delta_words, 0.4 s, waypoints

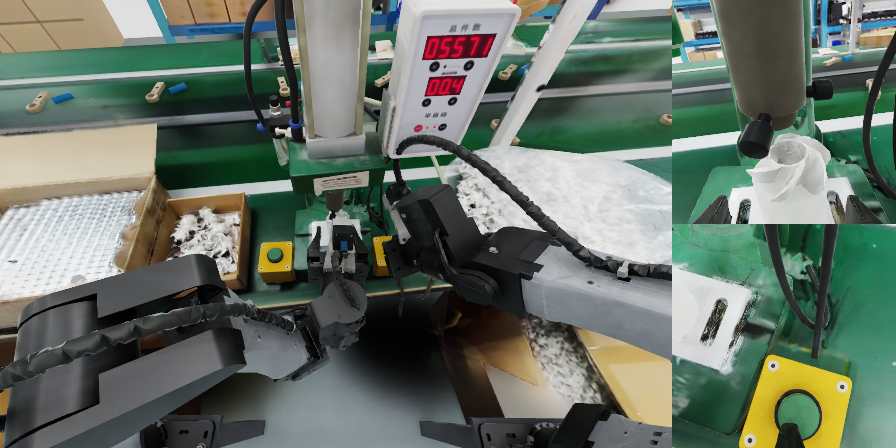R 106 454 263, -23 77 59, 93 0 36, 0. L -3 437 279, -2 4 100, 100 8 2, 63. Camera 545, -1 82 57, 100 1 0

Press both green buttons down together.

R tipaway 0 L left 25 down 5 near 40 tipnear 12 cw 5 tipleft 1 close 20
